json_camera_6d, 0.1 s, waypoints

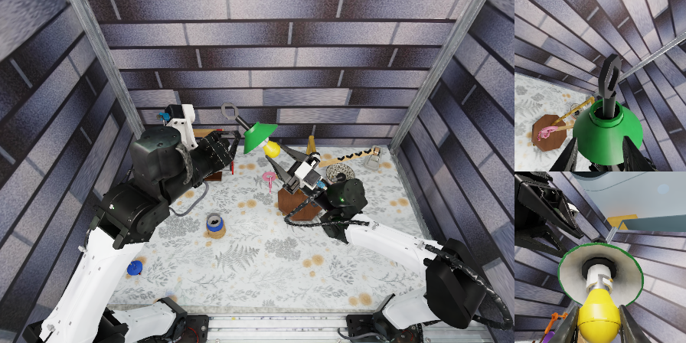R 43 -45 608, -76 -63 -18, 64 -77 0, 38. L -58 -67 553, 54 -52 65, 63 -26 -73, 42. Camera 893, 0 -63 -78
{"right": {"position": [0.043, -0.045, 0.608], "rotation": [0.138, 0.114, -0.984, 0.640, -0.768, 0.001], "gripper": 0.038}, "left": {"position": [-0.058, -0.067, 0.553], "rotation": [-0.551, -0.812, -0.192, 0.633, -0.256, -0.731], "gripper": 0.042}}

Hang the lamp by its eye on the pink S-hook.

{"right": {"position": [0.041, -0.044, 0.610], "rotation": [0.143, 0.100, -0.985, 0.642, -0.767, 0.015], "gripper": 0.000}, "left": {"position": [-0.060, -0.074, 0.544], "rotation": [-0.572, -0.792, -0.213, 0.613, -0.240, -0.752], "gripper": 0.043}}
